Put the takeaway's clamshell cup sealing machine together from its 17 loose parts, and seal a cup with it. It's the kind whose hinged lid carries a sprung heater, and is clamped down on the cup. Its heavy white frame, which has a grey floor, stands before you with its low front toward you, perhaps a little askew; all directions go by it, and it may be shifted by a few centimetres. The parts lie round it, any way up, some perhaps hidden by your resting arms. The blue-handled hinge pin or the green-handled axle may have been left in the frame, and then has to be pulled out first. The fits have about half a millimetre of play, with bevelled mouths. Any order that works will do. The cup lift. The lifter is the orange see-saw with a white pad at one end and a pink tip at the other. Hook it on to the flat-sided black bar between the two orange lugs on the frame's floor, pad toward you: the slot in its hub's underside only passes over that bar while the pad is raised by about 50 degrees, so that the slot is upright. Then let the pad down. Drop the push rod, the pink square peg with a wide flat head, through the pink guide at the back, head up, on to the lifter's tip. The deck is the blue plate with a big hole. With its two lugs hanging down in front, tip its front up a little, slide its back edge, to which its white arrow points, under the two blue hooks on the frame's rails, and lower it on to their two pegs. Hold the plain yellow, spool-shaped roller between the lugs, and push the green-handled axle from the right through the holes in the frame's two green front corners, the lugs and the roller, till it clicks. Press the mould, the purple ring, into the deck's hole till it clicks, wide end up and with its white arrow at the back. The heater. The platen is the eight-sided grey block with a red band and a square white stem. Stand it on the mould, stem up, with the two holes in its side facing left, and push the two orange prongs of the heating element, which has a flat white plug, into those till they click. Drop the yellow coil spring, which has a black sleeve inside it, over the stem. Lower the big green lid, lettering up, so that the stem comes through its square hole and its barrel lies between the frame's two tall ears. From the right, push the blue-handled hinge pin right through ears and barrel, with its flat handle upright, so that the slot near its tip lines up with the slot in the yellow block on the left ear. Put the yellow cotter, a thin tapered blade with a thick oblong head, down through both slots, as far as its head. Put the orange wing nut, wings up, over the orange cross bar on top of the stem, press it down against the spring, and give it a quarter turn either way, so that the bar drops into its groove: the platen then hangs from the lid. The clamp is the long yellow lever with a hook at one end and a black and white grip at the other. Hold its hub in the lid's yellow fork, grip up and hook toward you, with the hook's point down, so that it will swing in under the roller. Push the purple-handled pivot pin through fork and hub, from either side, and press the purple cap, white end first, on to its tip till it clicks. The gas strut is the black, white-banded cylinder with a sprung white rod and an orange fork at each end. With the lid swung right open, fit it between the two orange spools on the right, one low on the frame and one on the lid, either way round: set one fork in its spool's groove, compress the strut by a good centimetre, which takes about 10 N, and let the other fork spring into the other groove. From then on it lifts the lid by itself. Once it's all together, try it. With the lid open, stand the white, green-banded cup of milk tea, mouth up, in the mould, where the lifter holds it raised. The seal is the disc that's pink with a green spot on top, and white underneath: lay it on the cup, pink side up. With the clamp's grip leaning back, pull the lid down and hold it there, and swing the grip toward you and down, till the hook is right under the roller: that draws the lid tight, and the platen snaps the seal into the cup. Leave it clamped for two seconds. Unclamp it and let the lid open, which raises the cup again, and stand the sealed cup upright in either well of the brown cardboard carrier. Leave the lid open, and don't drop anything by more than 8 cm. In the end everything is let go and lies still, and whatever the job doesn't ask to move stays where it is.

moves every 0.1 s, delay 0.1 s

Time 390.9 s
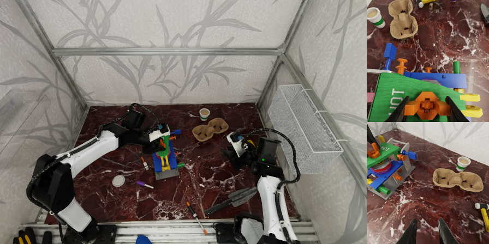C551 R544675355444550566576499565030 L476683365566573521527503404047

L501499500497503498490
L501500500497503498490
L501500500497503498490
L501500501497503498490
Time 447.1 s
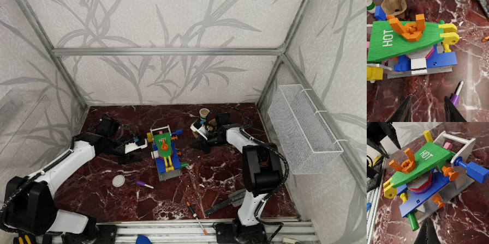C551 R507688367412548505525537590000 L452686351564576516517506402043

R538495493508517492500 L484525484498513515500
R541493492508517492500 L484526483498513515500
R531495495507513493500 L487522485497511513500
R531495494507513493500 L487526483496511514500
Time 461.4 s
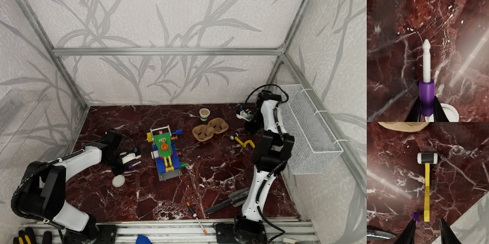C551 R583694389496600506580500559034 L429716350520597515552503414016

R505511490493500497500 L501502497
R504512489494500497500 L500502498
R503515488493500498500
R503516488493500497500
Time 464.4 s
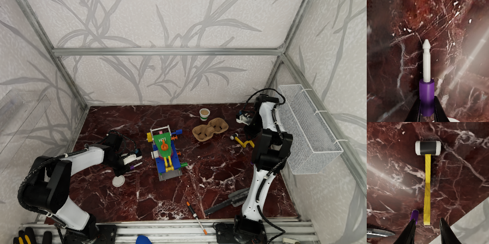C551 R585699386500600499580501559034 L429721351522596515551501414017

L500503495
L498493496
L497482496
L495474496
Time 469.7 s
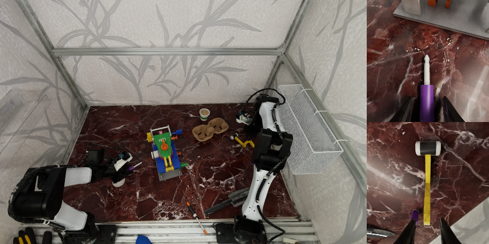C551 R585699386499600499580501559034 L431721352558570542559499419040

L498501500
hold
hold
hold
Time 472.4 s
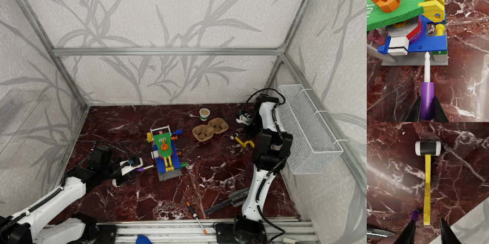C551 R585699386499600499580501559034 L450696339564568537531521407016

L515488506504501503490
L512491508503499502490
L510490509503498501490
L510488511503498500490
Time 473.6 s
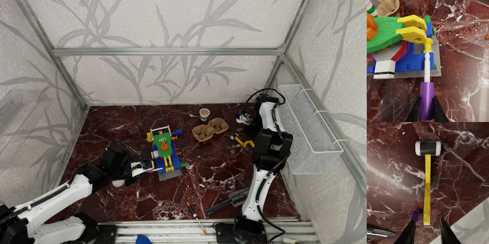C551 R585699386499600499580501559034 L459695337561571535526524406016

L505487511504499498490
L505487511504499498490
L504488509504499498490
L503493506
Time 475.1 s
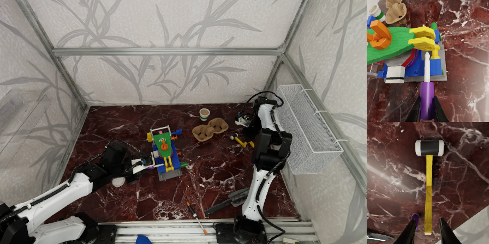C551 R584704386499600499580501560034 L461692340562569538527527408016

R498514499
R499512498
R499511499
R499512499
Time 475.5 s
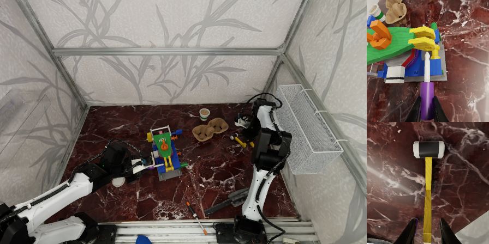C551 R584706386500600500580501560034 L461692340562569538527527408016

R498513498
R498512497
R498510497
R499508497
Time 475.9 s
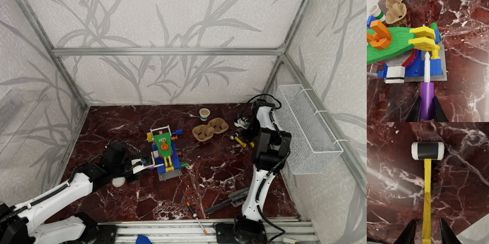C551 R584708387500600500580500560034 L461692340562569538527527408016

R499508496
R499506496
R499504498
R499502499
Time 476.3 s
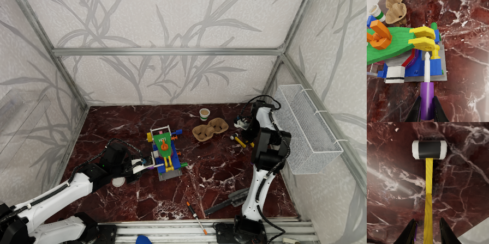C551 R584709386499600499580501559034 L461692340562569538527527408016

hold
R500501499500500500466
R500501499501500500466
R500500500501500500487
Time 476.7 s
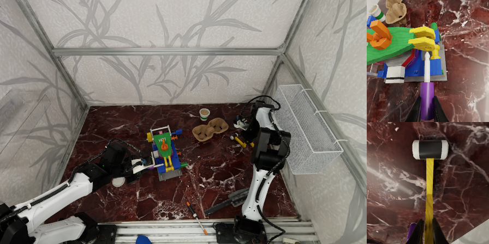C551 R584710386499600499580501559013 L461692340562569538527527408016

R500500499501500500491
R500500499500500500491
R500500499500500501491
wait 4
R500490499
R500480499
R498471499
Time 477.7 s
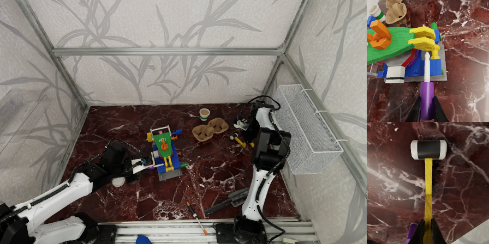C551 R584709386499600499581501559010 L461692340562569538527527408016

R497463498
R485465490505501501491
R474467481508502503491
R471468480510502503491
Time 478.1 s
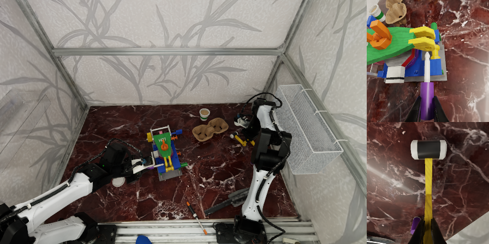C551 R583705386498600499581502559010 L461692340562569538527527408016

R468466486517503504491
R468470491522504506491
R470477492521505506491
R469476495523505507491
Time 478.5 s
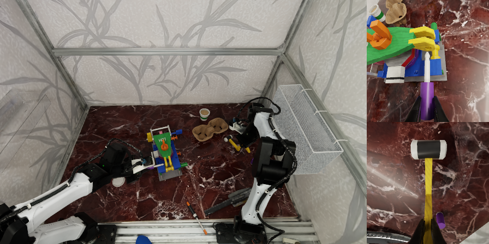C551 R572700375493600504582503558010 L461692340562569538527527408016

R467476499525506507491
R467477497525505507491
R465475497525505508491
R465474499526506508491
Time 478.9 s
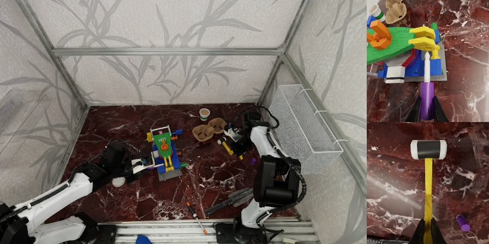C551 R560698365486597520584500555010 L461692340562569538527527408016

R465475498526506508491
R464475498526507509491
R464474498526507510491
R464473499526507510491
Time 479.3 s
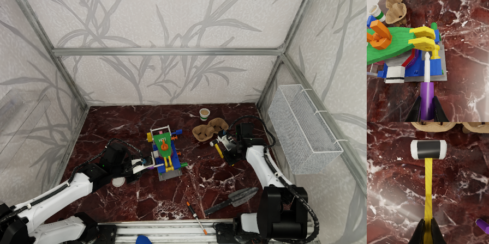C551 R550697358482592534585498552010 L461692340562569538527527408016

R464472499526508510491
R465471499526509510491
R467470499526510510491
R468470500527511510491
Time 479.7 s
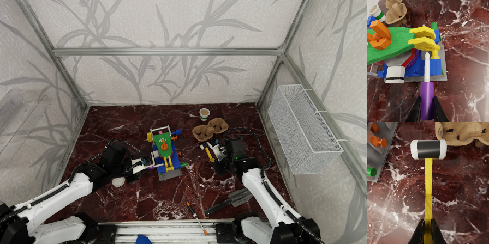C551 R537695350474584548586497551010 L461692340562569538527527408016

R469469500527513511491
R469468501527514512491
R470465501527515514491
R470463502528516515491
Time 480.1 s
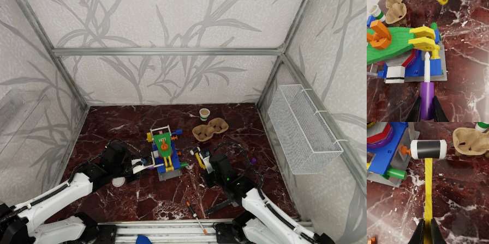C551 R523695340469573561586494550010 L461692340562569538527527408016

R471462502528517516491
R471460502528518518491
R471459501528519520491
R473459502527519521491
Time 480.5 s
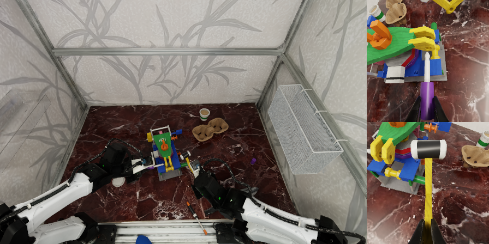C551 R511693333466559573587490548010 L461692340562569538527527408016

R472460500527519523491
R471459498527519525491
R474459498525518525491
R474459498523517526491
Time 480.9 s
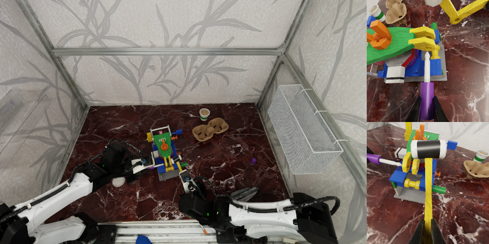C551 R500692327466542584589486543010 L461692340562569538527527408016

R476459499520516526491
R476460497518514525491
R482461500514512523491
R485464507510511522491
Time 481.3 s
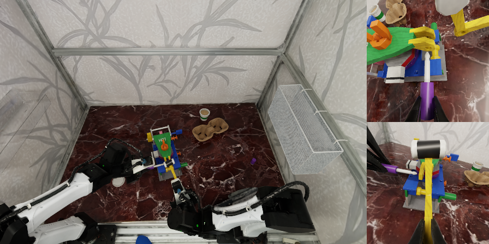C551 R492692324468527591592487536010 L461692340562569538527527408016

R488468512507510519491
R489475513505509516491
R492476511505508514491
R494477511505507513491
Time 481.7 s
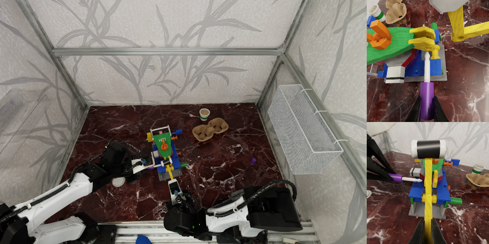C551 R489691325469521593594492534010 L461692340562569538527527408016

R495477512504506512491
R496479513504506512491
R496482513503506511491
R495485511503504510491
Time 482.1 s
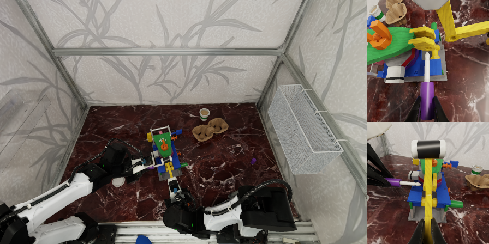C551 R488691327470519594595494531010 L461692340562569538527527408016

R495484509503504510491
R496482507503503510491
R497481505503503510491
R498481505502504510491
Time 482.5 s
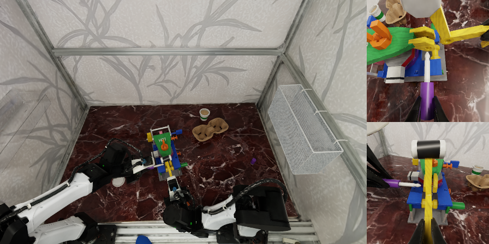C551 R487691328471518594595494531010 L461692340562569538527527408016

R499483505502504509491
R499483505502504509491
R499483504502504508491
R499485503502503507491
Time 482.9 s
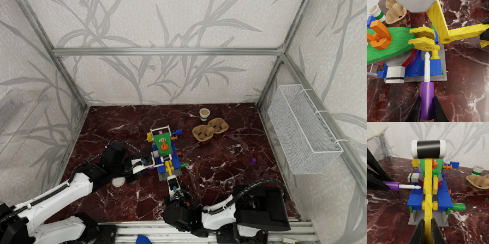C551 R487690329471518594595496530010 L461692340562569538527527408016

R499487502502503506491
R501491502501502504491
R501495501
R501498501
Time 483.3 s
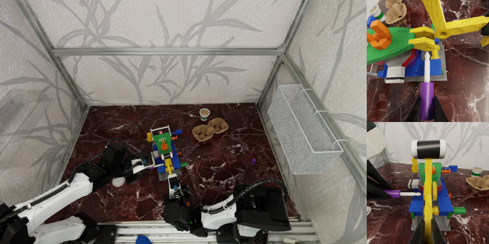C551 R486687329472515595596501528010 L461692340562569538527527408016

hold
R500502500
R499502500
R499502500
R499502500
R500502499
R500502499
R500502499
R500502499
R499502499
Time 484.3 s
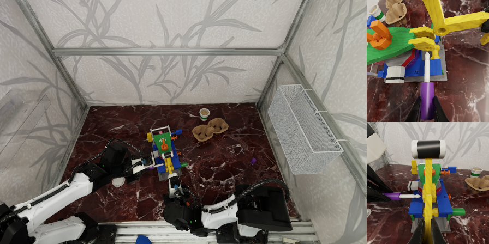C551 R487686330472514595596502528010 L461692340562569538527527408016

hold
hold
hold
R499503501
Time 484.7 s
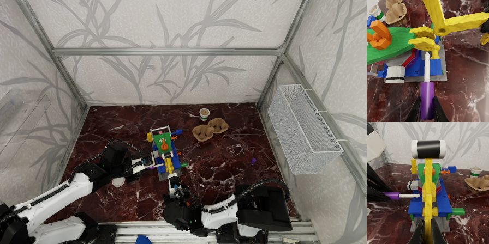C551 R487687330473514595596501528010 L461692340562569538527527408016

R499506503501500500491
R499508503
R499506503
R501503502
R501501501
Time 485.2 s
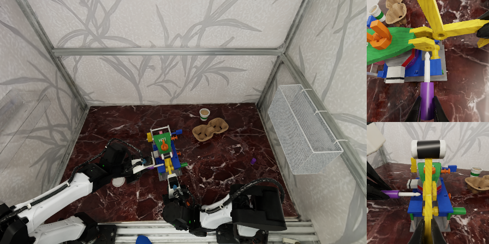C551 R486688330473514595596500527010 L461692340562569538527527408016

R502503500
R502504500
R502504500
R502504500
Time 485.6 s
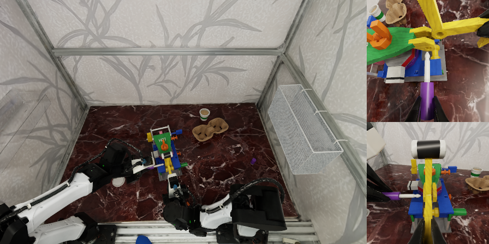C551 R486688330473513595596502527010 L461692340562569538527527408016

R501504500
R500502500
hold
hold
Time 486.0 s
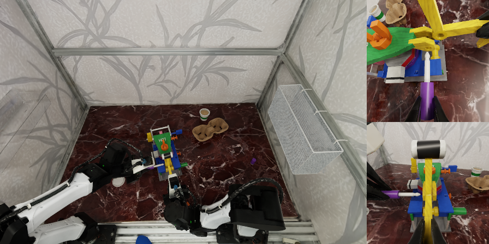C551 R486688330472513595596501528010 L461692340562569538527527408016

hold
R501500500
R502500501
hold
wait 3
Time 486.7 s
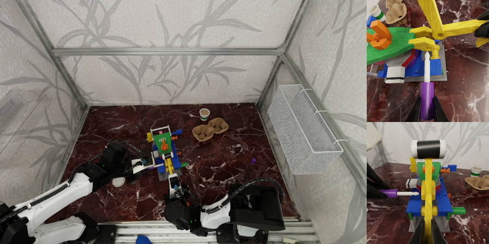C551 R487689331473514595596501528010 L461692340562569538527527408016

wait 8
R499500502
R498502503
R498504505
R497507506
R497509507
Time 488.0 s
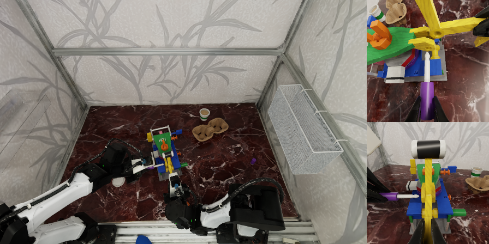C551 R487688332472513595596503527010 L461692340562569538527527408016

R496511507
R497509506
R496509506
R496508507
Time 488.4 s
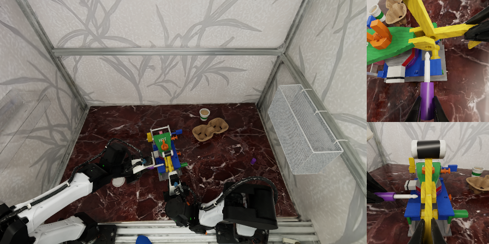C551 R486690334473513595596502527010 L461692340562569538527527408016

R496508506
R497506504
R497504502
R497503501
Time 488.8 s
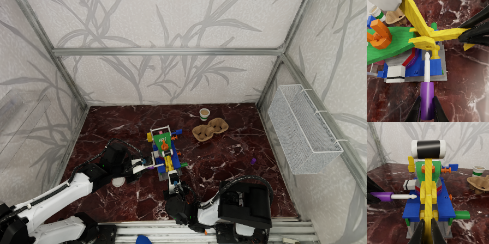C551 R486692335473514595596502527010 L461692340562569538527527408016

R497504501
R497504501
R498504500
R498501500
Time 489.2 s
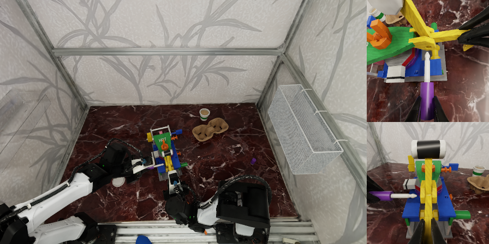C551 R486692335473514595596501528010 L461692340562569538527527408016

R498499500
R498499500
R498499500
hold
hold
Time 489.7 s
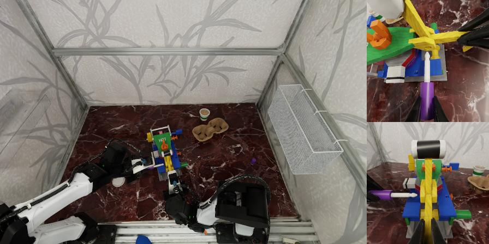C551 R485693335473514595596501528010 L461692340562569538527527408016

hold
hold
R500499500
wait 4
L502500500
L503500499499501500490
L503500500
hold
hold
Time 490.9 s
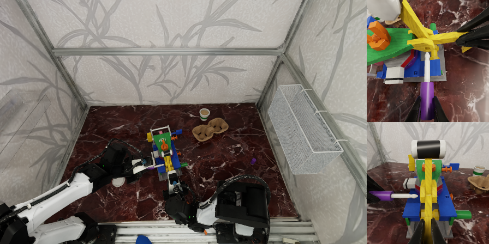C551 R485693335473514595596501528010 L461692340562569538527527407016

hold
hold
hold
hold
hold
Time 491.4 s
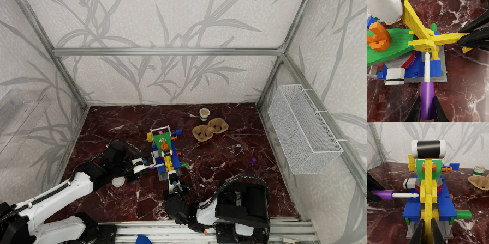C551 R485693335473514595596501528010 L461692341562569538527527407016

hold
L500502499499500500490
L499502500498499501490
L499502500
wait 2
